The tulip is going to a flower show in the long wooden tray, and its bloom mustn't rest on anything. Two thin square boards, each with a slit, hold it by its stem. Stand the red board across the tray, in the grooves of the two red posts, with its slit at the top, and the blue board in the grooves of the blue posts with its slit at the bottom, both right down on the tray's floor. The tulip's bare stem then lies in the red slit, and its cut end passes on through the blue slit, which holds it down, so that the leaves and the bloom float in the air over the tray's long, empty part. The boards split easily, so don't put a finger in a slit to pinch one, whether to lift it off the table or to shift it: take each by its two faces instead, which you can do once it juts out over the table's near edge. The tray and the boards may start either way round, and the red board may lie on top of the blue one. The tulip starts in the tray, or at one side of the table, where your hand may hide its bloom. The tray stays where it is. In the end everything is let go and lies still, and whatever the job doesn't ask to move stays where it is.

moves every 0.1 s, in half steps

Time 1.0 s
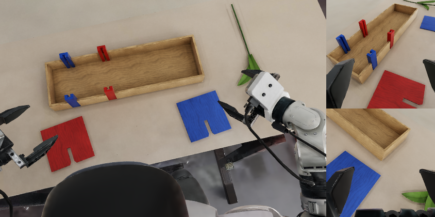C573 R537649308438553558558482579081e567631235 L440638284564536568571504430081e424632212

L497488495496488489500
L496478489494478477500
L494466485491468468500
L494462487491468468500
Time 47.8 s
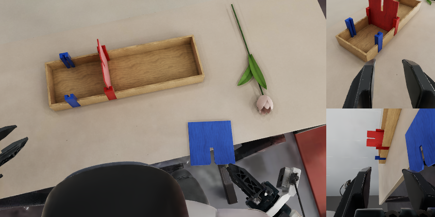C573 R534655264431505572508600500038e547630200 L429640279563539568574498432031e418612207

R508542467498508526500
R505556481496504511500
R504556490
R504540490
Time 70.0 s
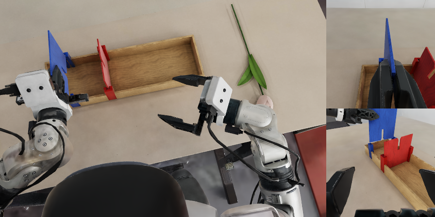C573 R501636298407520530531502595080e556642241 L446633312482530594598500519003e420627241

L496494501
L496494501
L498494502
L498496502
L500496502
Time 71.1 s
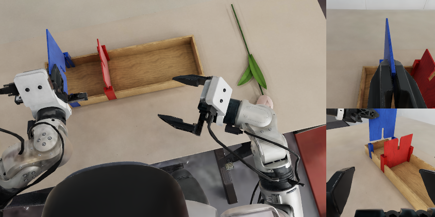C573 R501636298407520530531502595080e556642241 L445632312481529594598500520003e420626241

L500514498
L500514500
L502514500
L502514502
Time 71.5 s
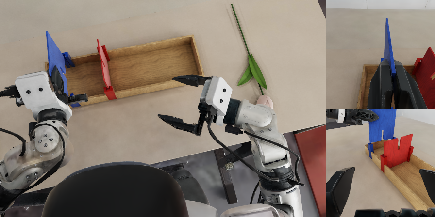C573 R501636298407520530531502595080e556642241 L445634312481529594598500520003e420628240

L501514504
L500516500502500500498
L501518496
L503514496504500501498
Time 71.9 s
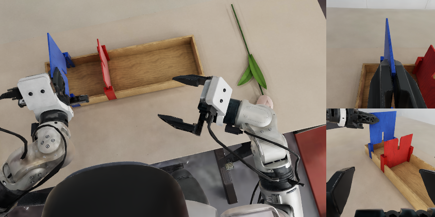C573 R501636298407520530531502595080e556642241 L445636312480528594598499521003e421629239

L503514496
L503518494504500503498
L503516494
L503512494504500503498
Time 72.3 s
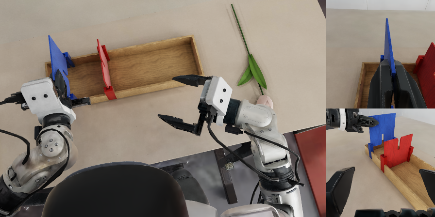C573 R501636298407520530531502595080e556642241 L445638311480525595598499521003e422631237

L503506496
L503504496
L503504496
L502504498
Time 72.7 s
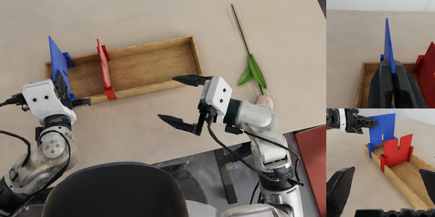C573 R501636298407520530531502595080e556642241 L445638311480524595598499521003e422631237

L502504498
L502504498
L502504498
hold
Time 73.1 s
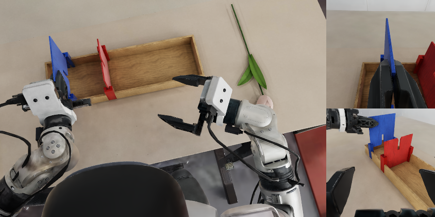C573 R501636298407520530531502595080e556642241 L445638311480524595598500521003e422631237

hold
hold
R525504519491512494495
R551510535484526487495
R548508530488524490500
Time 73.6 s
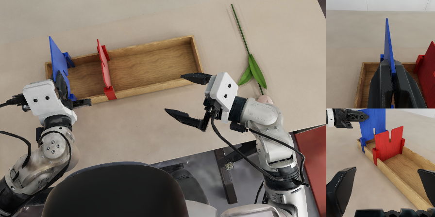C573 R506638302411527537539504592076e558641242 L445638311480524595598500521003e422631237

R550504531488524490493
R557506536484528487493
R546506530486522489500
R549506533485524491493
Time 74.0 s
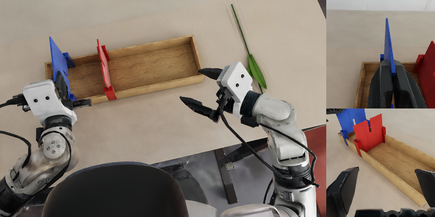C573 R514640307419537546552507585068e560638243 L445638311480524595598500521003e422631237

R558508538484528489493
R550506531488524490500
R551508533486526489493
R558508538484530487493
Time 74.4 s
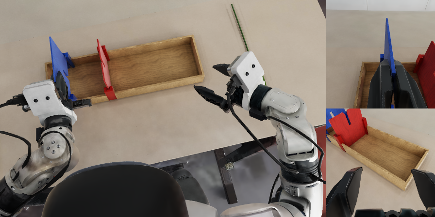C573 R522641311428545552562509578061e562636245 L445638311480524595598500521003e422631237

R550506531488524490500
R553508531486526489493
R563510537484530487494
R551506531486524489500
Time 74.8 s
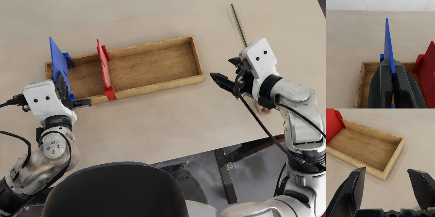C573 R532642318442556559575510565051e564632250 L445638311480524595598500521003e422631237

R556512530484526489493
R563514537482530485493
R553510531488524488500
R558514530484526487493
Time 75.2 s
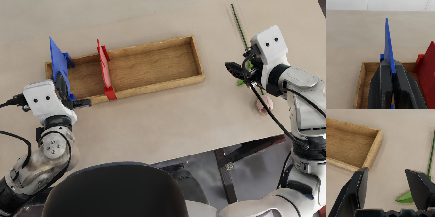C573 R540644323454565561584509554044e564629255 L445638311480524595598500521003e422631237

R565514535482530485493
R554508530486526485500
R558516528484528485493
R565516534483532483494
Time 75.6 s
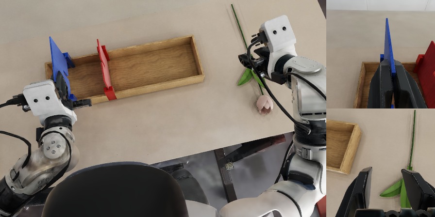C573 R549646328468573560591506540035e564625260 L445638311480524595598500521003e422631237

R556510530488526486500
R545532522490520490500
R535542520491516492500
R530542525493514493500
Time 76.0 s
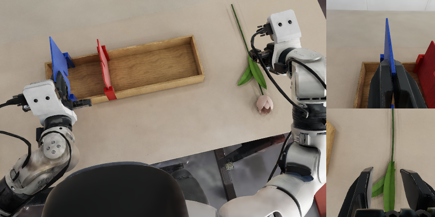C573 R556652331480579558596503529033e562624264 L445638311480524595598500521003e422631237

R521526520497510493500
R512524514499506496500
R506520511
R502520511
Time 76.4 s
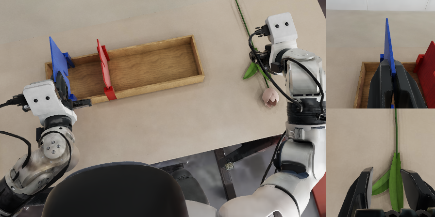C573 R558657333483581556596502526033e561625265 L445638311480524595598500521003e422631237

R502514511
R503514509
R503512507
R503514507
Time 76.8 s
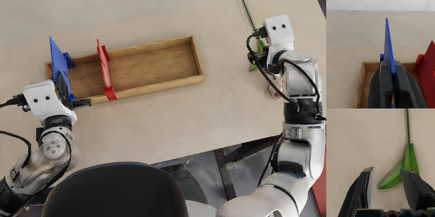C573 R557660334483580557596502526033e560626265 L445638311480524595598500521003e422631237

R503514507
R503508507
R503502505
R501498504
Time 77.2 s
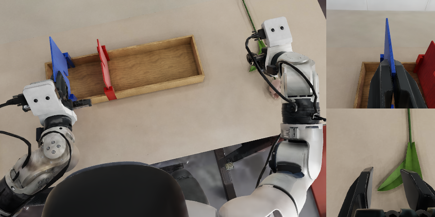C573 R558662334483580557597502526033e560627265 L445638311480524595598500521003e422631237

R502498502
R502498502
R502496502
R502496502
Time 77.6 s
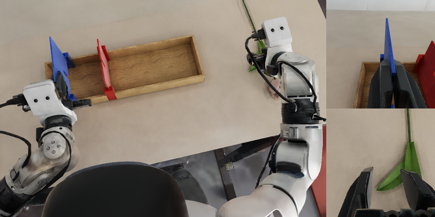C573 R558662334483580557597502526033e559627265 L445638311480524595598500521003e422631237

R500496502
R500496502
R500496502
hold
R505490517508504489494
R511484530512508478494
R513482541515510470495
R515486541516510466500
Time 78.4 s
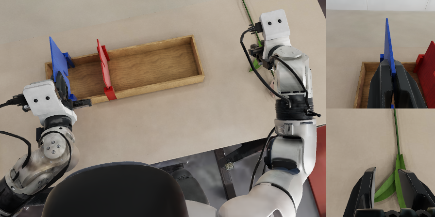C573 R559659340496577563597488521027e557627267 L445638311480524595598500521003e422631237

R515498541514510468500
R516506537513510470500
R515508531510508475500
R512510524507504481500
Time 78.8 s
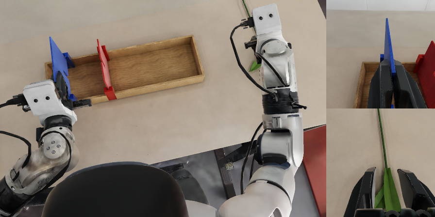C573 R562659346511572569595472514027e553628270 L445638311480524595598500521003e422631237

R509508520505502485500
R505510517504502487500
R503510517504502487500
R503508517506502487500
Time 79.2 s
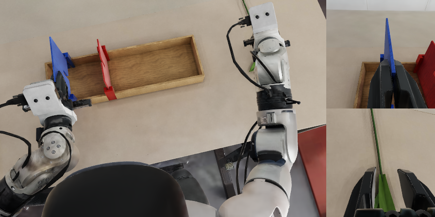C573 R564661348518569570593465511027e551628271 L445638311480524595598500521003e422631237

R503508517506502489500
R500506512504500490500
R499502508501500494500
R497500506
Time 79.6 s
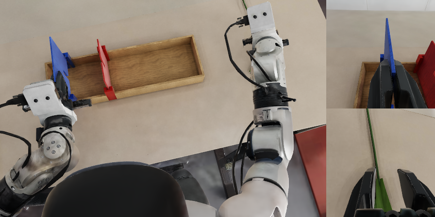C573 R564662350521567571592461509027e549628272 L445638311480524595598500521003e422631237

R495500503
R493500503
R493500503
R496500501
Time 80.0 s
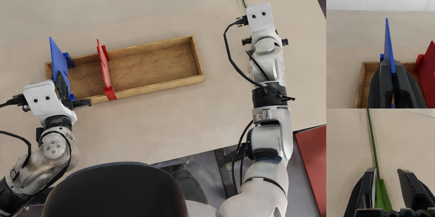C573 R564662350522567571592461509027e549628272 L445638311480524595598500521003e422631237

R498498502
hold
hold
R499516504500498498500
R501536508500496500500
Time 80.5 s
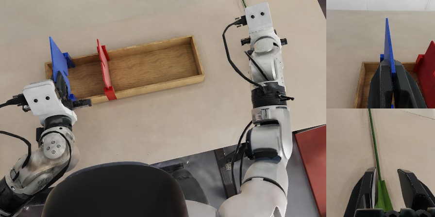C573 R564663351521566572591460510027e549628273 L445638311480524595598500521003e422631237

R503546507
R504544501
R502532498500498500486
R502520498500498498486
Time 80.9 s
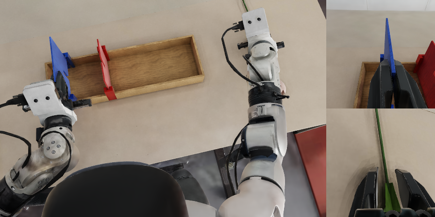C573 R564668352520565573591460511017e547628274 L445638311480524595598500521003e422631237

R503516496498500500479
R501514494496500499486
R501510494
R499510496
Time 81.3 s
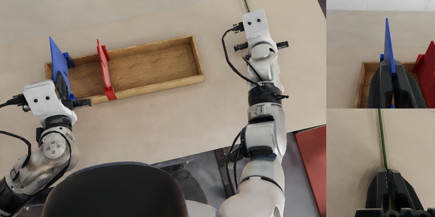C573 R564669352520565573591459511003e547628274 L445638311480524595598500521003e422631237

R499508496
R499510494
R499508494
R499508496
